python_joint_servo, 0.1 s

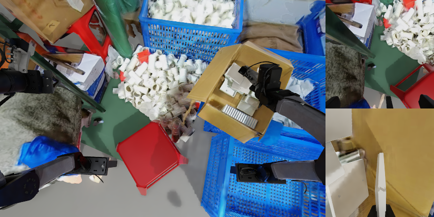R joints 11 92 53 -3 35 -60, 421 -413 131, 68 -45 -58, 47 -34 82, 9. L joints 12 75 99 -83 6 12, 276 444 328, 50 2 -86, -1 -100 -3, 92. Camera 37 25 803, 31 3 -95, 4 -100 -2
right.servo_j([0.188, 1.613, 0.917, -0.060, 0.611, -1.050])
right.gripper.move(0.009)
left.servo_j([0.207, 1.316, 1.734, -1.455, 0.100, 0.204])
left.gripper.move(0.092)

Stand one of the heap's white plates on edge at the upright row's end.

right.servo_j([0.264, 1.600, 1.175, -0.592, 0.556, -0.554])
right.gripper.move(0.000)
